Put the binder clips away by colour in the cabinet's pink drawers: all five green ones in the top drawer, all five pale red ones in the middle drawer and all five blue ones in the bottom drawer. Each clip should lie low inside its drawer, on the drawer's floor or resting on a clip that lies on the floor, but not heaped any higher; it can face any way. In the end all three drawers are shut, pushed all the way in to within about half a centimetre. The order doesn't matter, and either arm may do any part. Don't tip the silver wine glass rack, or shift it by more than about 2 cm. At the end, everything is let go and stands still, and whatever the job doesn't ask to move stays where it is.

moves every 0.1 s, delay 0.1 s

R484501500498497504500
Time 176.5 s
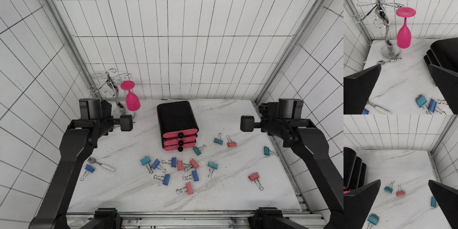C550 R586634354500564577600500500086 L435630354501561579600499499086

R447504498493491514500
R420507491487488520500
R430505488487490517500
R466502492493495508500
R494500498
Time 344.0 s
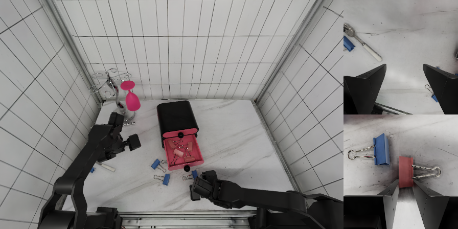C550 R539702301496591542600500510020 L437672333496598520591496540067

R501488499
R500485499
R500484500
R499487501
R499493500
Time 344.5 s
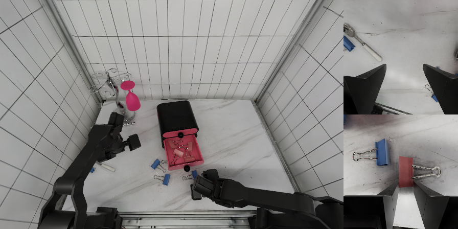C550 R540697301497591541600499510020 L437672333496598520591496540067

R498497500
hold
R499498501
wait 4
R495494501500499502490
R483480505498498505490
R470461509497496508490
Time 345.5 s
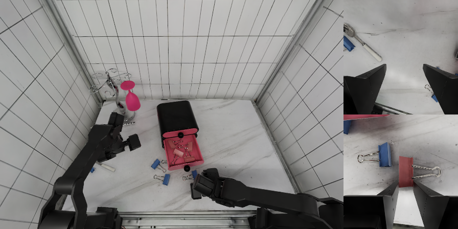C550 R538694302495591541599501510020 L437672333496598520591496540067

R465446511497495510490
R468441510498494511490
R476447507498495510490
R485464504499496507490
R494485501499498503490
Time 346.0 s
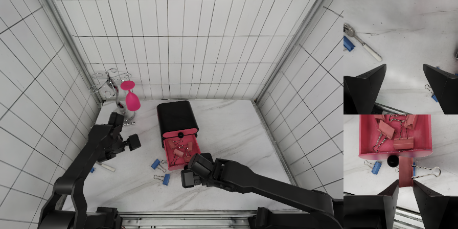C550 R524670306477591536597518517020 L437672333496598520591496540067

R499498500
hold
hold
hold
R497499504501499499490
R491497516502496497490
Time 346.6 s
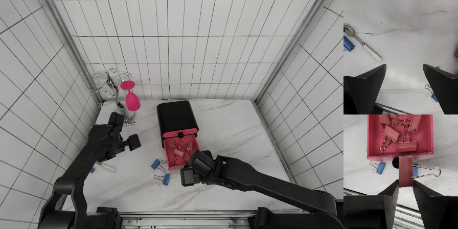C550 R522668306475590535596519518020 L437672333496598520591496540067

R484495531504493496490
R480497545505491494490
R478500555506490492490
R481503559506490492490
R486508556505490492490
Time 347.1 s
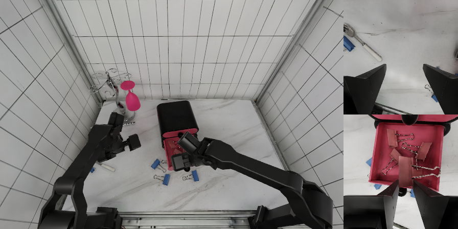C550 R514668326479590538594508532020 L437672333496598520591496540067

R491508547503492494490
R495506530502494496490
R498502512501498498490
R500499503
R500498501
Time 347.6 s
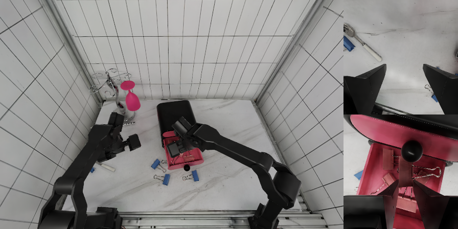C550 R511672342483591539591499542020 L437672333496598520591496540067

R500498502
hold
R500498501
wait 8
R499503504
R499506507500501501490
R498509509
R498514506
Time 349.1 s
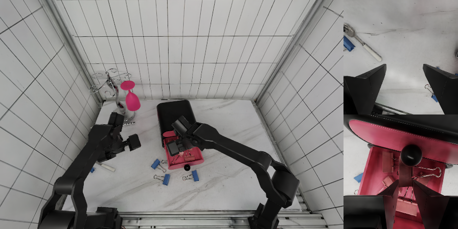C550 R510672344482590540591500541020 L437672333496598520591496540067

R497517505
R498517504
R498515504
R499510501
R499509500
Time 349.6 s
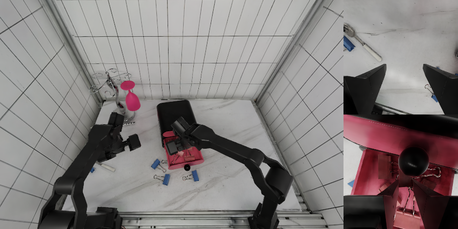C550 R509678347482590540592500540020 L437672333496598520591496540067

R499509500
R500507500499499499514
R501505499499499499514
R501503498499500499511
R500503498
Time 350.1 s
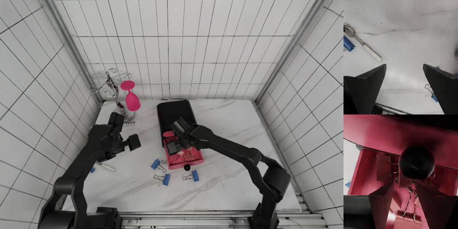C550 R508680348482590540591500541034 L437672333496598520591496540067

R501497496
R503492494
R504489492
R504488493
R504489493
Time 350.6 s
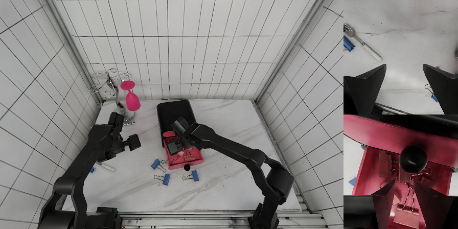C550 R510676346482590540591500541032 L437672333496598520591496540067

R503490494500500500525
R503491494499500500525
R502495496499500500513
hold
hold
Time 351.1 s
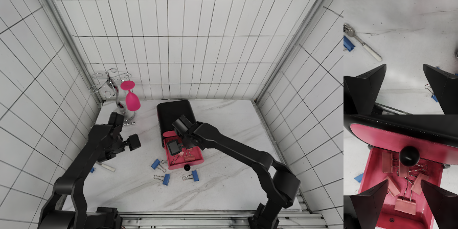C550 R511671344482590540591500541058 L437672333496598520591496540067

R500502499
R500502499
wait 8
R500498496
R499497486503500501500
R498494472505501504500
R498492462507502506500
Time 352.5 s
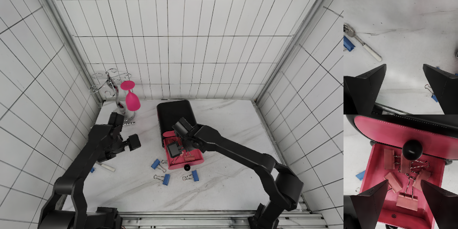C550 R510671340481589541591500541058 L437672333496598520591496540067

R502494455507503508500
R506496454508503510500
R509500456507502510500
R510501463506502510500
R509501471504502509500
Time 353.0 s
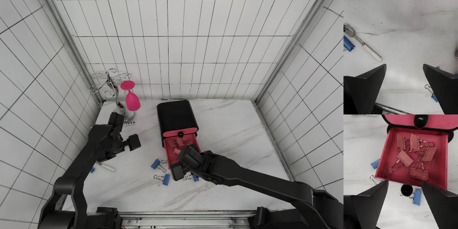C550 R513668318471580553592509538058 L437672333496598520591496540067

R507502483502502505500
R503501493
hold
hold
hold
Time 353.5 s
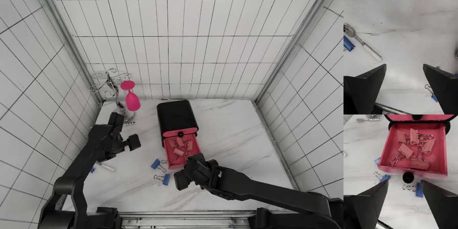C550 R515669312467576556592514536058 L437672333496598520591496540067

hold
R499508500
R497525501
R499540500
R501534500
R501516500
R501503501
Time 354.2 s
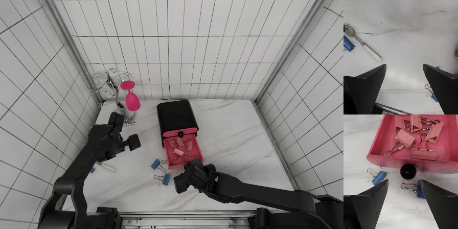C550 R515681312467576556592514536058 L437672333496598520591496540067

hold
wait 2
R499500506500499500500
R499499511500498500500
R499499511
R498499511
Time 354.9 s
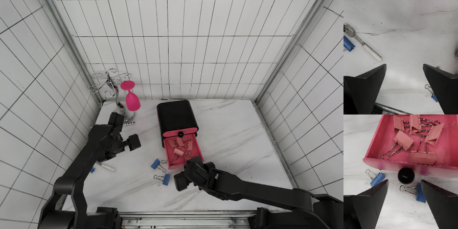C550 R515681315466576555592514537058 L437672333496598520591496540067

R497500513
R497500515
R497499515
R497500515
R497499516
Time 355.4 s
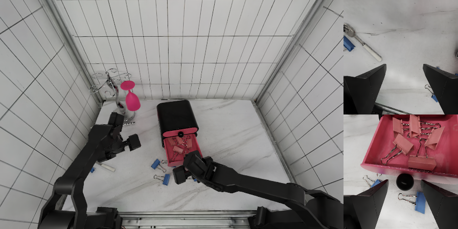C550 R514681321466576555592514537058 L437672333496598520591496540067

R497499515
R497499515501499500500
R498500510
R498499511
R498500513
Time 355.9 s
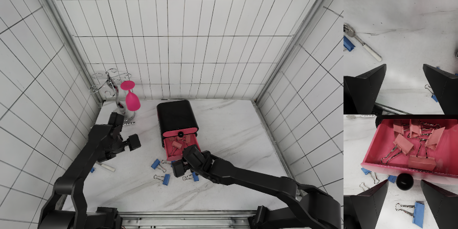C550 R512681328466576555591513538058 L437672333496598520591496540067

R497499516
R497499515
R497499514
R497499515
R497499516
